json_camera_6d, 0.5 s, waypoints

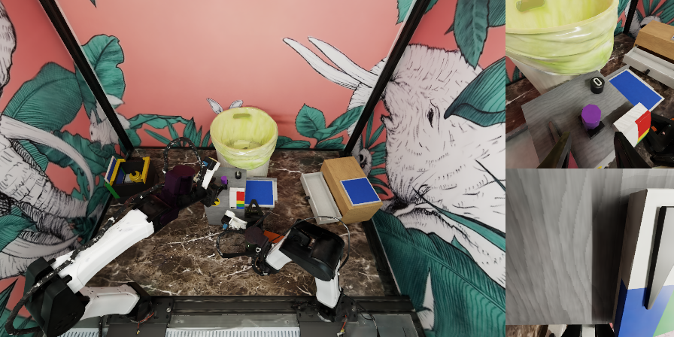R 5 133 873, 1 -77 63, 3 -63 -77, 9. L -120 50 782, 52 -23 82, 79 48 -37, 42. Camera 904, 3 -63 -77
{"right": {"position": [0.005, 0.133, 0.873], "rotation": [-0.999, -0.029, -0.015, 0.030, -0.633, -0.774], "gripper": 0.009}, "left": {"position": [-0.120, 0.050, 0.782], "rotation": [0.313, -0.845, -0.435, 0.795, 0.483, -0.367], "gripper": 0.042}}

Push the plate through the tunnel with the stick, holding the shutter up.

{"right": {"position": [-0.004, 0.136, 0.875], "rotation": [-1.000, -0.022, -0.017, 0.028, -0.641, -0.767], "gripper": 0.034}, "left": {"position": [-0.117, 0.047, 0.786], "rotation": [0.307, -0.843, -0.442, 0.795, 0.483, -0.368], "gripper": 0.042}}
